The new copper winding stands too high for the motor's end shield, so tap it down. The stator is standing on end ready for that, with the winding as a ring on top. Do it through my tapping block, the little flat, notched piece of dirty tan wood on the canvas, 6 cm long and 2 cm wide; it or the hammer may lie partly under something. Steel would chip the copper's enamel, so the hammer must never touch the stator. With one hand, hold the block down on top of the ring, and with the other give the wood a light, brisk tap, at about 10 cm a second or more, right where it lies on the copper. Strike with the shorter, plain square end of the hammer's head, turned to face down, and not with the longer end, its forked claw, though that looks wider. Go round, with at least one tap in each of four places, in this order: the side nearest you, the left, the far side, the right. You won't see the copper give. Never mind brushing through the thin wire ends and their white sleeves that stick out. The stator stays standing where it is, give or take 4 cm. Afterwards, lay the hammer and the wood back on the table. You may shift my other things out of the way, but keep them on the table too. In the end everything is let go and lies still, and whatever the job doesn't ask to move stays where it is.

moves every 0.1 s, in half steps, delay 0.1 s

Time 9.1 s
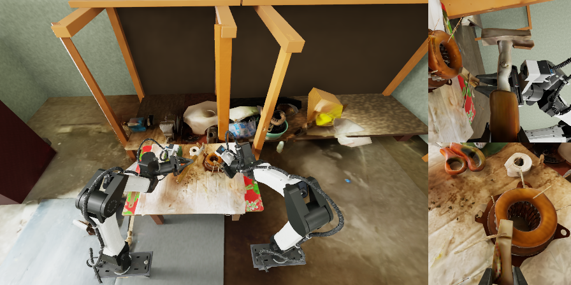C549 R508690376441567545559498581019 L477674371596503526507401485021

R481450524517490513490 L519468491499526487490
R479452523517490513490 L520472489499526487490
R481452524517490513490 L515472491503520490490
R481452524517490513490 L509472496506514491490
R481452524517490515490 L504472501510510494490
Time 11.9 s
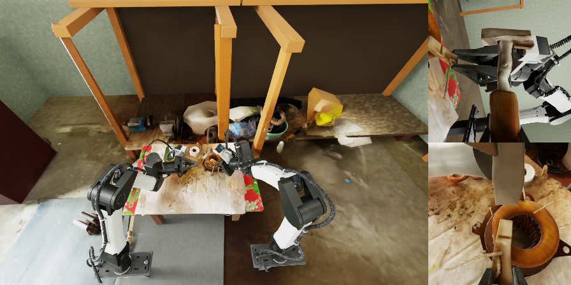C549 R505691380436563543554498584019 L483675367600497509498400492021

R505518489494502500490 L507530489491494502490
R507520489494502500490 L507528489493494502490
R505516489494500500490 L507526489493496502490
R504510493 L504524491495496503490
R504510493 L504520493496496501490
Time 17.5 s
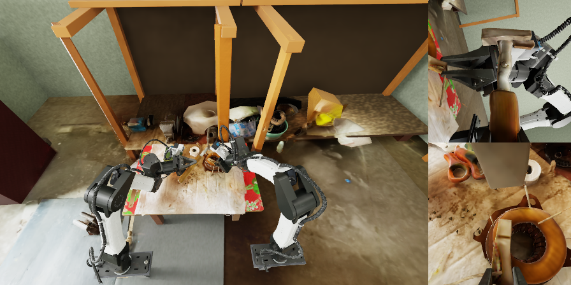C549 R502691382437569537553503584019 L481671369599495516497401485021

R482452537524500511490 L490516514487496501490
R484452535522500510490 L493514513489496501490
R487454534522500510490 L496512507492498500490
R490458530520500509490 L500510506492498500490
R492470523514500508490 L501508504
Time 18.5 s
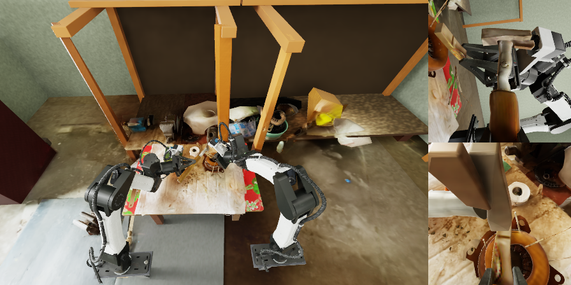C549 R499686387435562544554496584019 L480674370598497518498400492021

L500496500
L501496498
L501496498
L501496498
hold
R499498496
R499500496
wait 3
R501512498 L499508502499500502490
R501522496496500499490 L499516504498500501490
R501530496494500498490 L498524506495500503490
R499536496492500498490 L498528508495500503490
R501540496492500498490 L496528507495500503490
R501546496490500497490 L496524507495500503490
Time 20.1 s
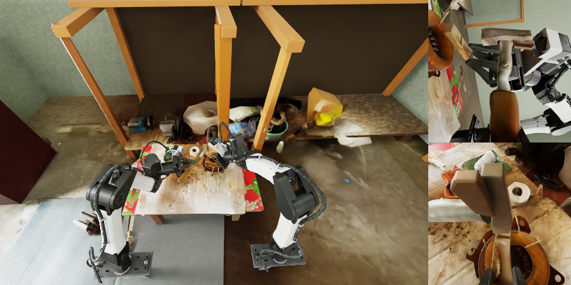C549 R499686387435562544554497584019 L480676371598498519499400494021

R501552496490500497490 L496522507
R499554496490498497490 L496522507495500503490
R501548496492498498490 L496520507
R502542494492498498490 L496514507
R502538494494500498490 L496510507
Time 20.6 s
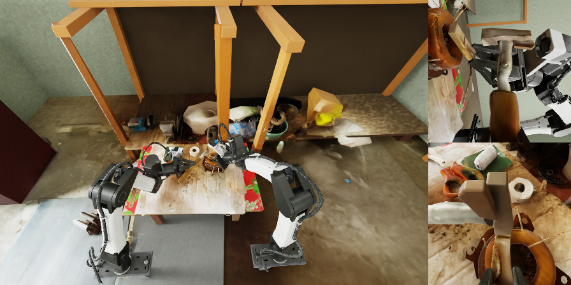C549 R499689387435563542553499585019 L480679371598499519499400497021

R502536494494500498490 L497510505
R502536494494500498490 L497510505
R504538493492500498490 L497508505
R504536493493500496490 L499506504
R503524495
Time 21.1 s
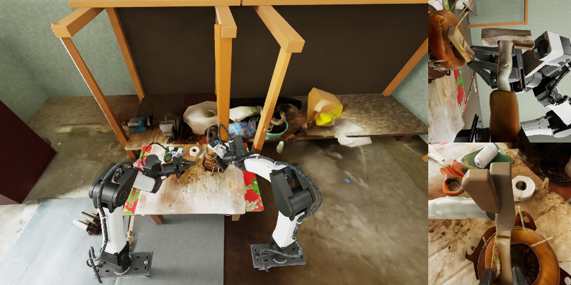C549 R498691387435564541553500585019 L479680372598499520500400498021

R502508499
R503508497
R503508497
R502508499
R502508499
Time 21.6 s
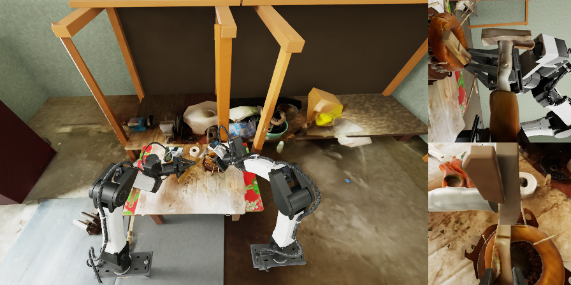C549 R498692386435564541553500585019 L479680372598500520500400497021

R503508497
R502508499
R502508499
R503508497
R503506497
R503506497
R503506497
R502506499
R502506499
R502506499
R501506498
R501506498
R501506498
R502506499 L499528502493502502490
R502506499 L499558502484500504490
R502506499 L500582500478500505490
R501506498 L499590498476500506490
R502504499 L499532498489500501490
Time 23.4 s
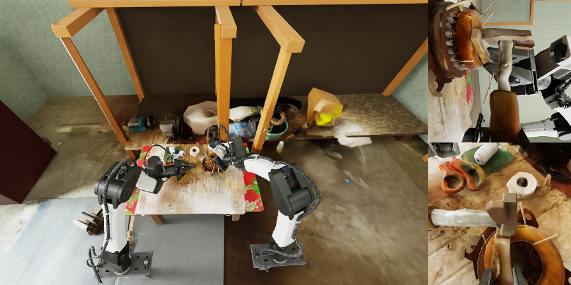C549 R498692387435564541553500585019 L479687373598501519501400500021

R502504499 L497496495492498500490
R502504499 L497478495494498500490
R501470498507500504490 L496434491505498497490
R501434498514500508490 L495390488516498494490
R512424518516504508490 L509382504521498491490
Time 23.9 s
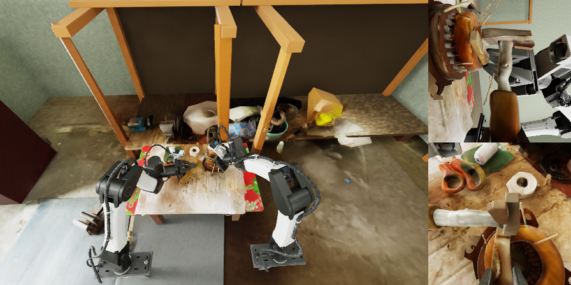C549 R498692387435564541553500585019 L479685373598501518501400498021

R517416536520508509490 L522398520520498493490
R522412543520508509490 L525434531512498495490
R526414550521510508490 L530466529501500496490
R525418554521510508490 L531486525
R515422552523508508490 L528502526492498500490
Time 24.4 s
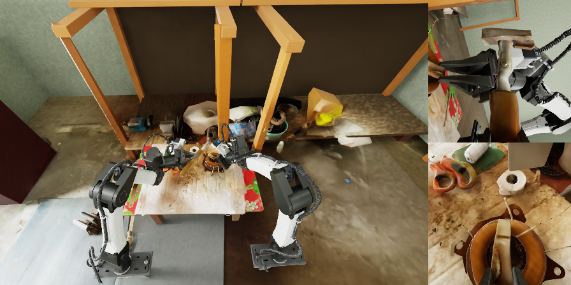C549 R503692389437565543557500582019 L482670377599495516497401484021

R510428548522506510490 L524512525487496501490
R504434540520504509490 L516510519487494501490
R500440531518502509490 L509510513490492499490
R495442526518500509490 L504510507490492499490
R494444521518500509490 L503512505490492499490
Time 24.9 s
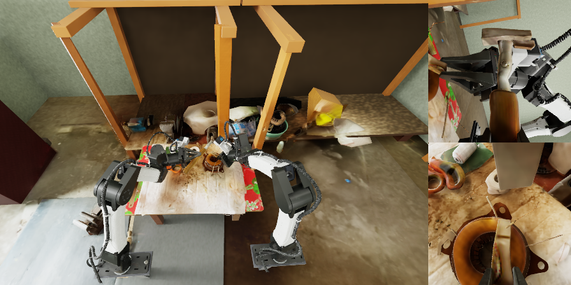C549 R506691392439565545559500580019 L486671379599496515497401487021

R497450520517500507490 L501516502489494501490
R497454518517500507490 L502520501487494501490
R497454518517500507490 L502520501487494501490
R497454518516500508490 L502518501489494501490
R495454517516500508490 L502518501489494501490
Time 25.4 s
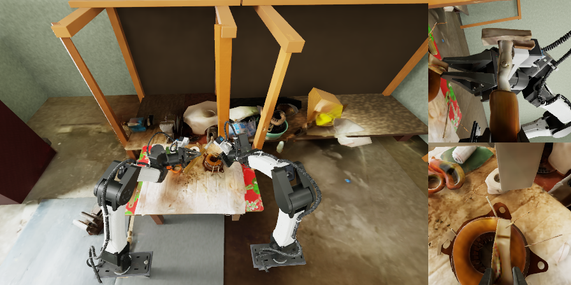C549 R506691392439565545560500580019 L486671379599496515498401488021

R495454517514500508490 L502516501490494499490
R497454518516500508490 L502516501490494499490
R495454517516500508490 L502516501490494499490
R496454515515500506490 L501512498492494500490
R494456515515500506490 L500506500496496501490
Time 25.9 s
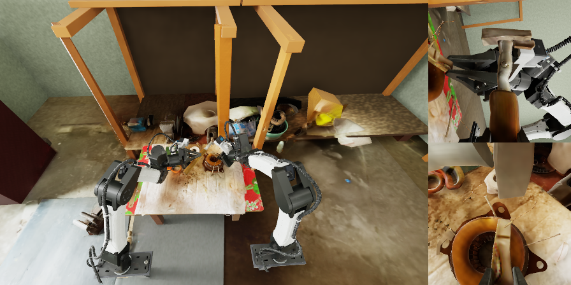C549 R506691392439565546560500580019 L486673379599497517498400491021

R494458513515500506490
R495460511513500506490 L499494502
R496464507511500505490 L500496500
R497474503507500504490 L501496498
R498484501 L501494498
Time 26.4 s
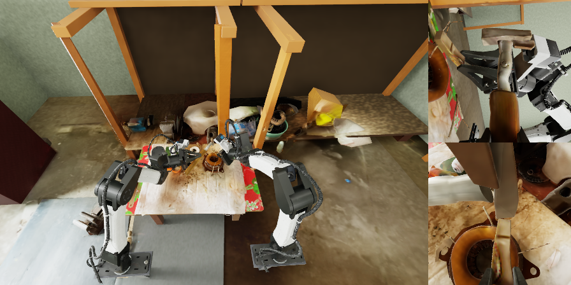C549 R506687394438561549560497580019 L486674379598497518499400493021

L501494498
L501494498
L501492498
L501492498
L501492498
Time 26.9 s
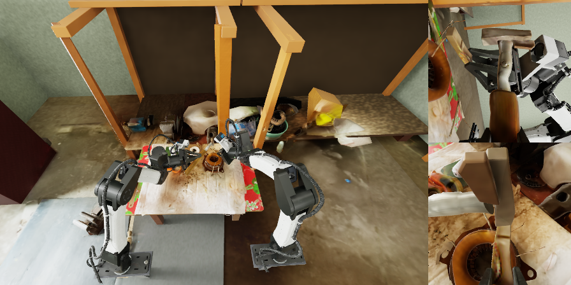C549 R505686394437560550560496580019 L486675379598498518499400493021

L501492498
L501492498
L501492498
L499492498
L501492498
L501492498
L499494498
R501516498496498499490 L500504500500500500490
R501526498494498498490 L500512500498500499490
R501534498492498500490 L502518501496500501490
R500540500492500498490 L502522501
R502546501490500497490 L501526502494500500490
R502552501490500497490 L501532502493500502490
R502558501488500497490 L501536502491500502490
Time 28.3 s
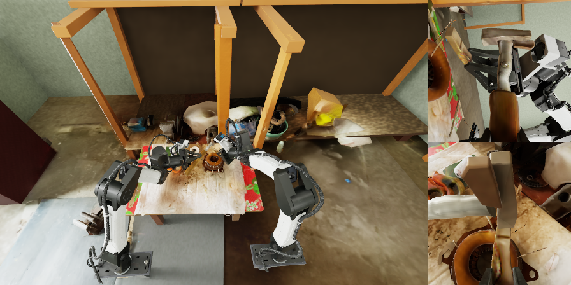C549 R505686394437559549560497580019 L486675379598498518499400493021

R502558501488500497490 L501540502491500502490
R504554501490500497490 L501542502489500503490
R504546501492500498490 L501542502489500503490
R504542501494502498490 L501542502489500503490
R502540501494502498490 L501542502489500503490
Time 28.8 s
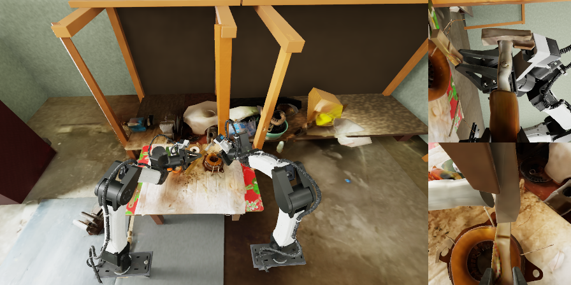C549 R505689394437561548559499580019 L486675379598498518499400493021

R502540501494500498490 L501542502489500501490
R502542499492500498490 L501538502491500502490
R504542499492500498490 L499528502493500502490
R505538497492500498490 L500508500
R503524497
